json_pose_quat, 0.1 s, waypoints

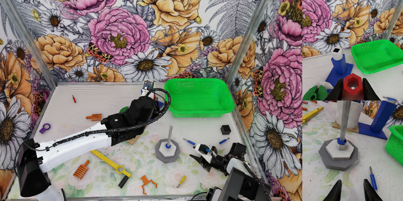R 220 -258 75, 57 73 -36, 82 -52 24, 36. L 342 -65 314, 90 -30 -30, -32 -95 1, 31. Camera -145 -50 876, 65 -1 -76, -2 -100 0
{"right": {"position": [0.220, -0.258, 0.075], "rotation": [0.180, -0.689, -0.455, -0.535], "gripper": 0.036}, "left": {"position": [0.342, -0.065, 0.314], "rotation": [0.097, 0.796, -0.127, 0.583], "gripper": 0.031}}

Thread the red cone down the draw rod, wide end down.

{"right": {"position": [0.221, -0.258, 0.075], "rotation": [0.181, -0.689, -0.454, -0.535], "gripper": 0.037}, "left": {"position": [0.327, -0.074, 0.317], "rotation": [0.093, 0.793, -0.111, 0.592], "gripper": 0.000}}
